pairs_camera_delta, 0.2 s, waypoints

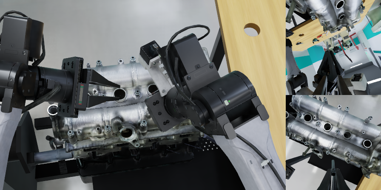R 36 16 731, -30 4 95, 83 -47 29, 9. L -57 -5 688, 84 10 53, 9 -99 4, 19. Camera 987, 1 -44 -90

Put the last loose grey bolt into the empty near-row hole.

R: position x=+31 y=+8 z=+42 rotation rx=-5.9 ry=+7.8 rz=+3.8 grip=-9 | L: position x=-4 y=+5 z=-3 rotation rx=+0.0 ry=-0.2 rz=-0.3 grip=+1
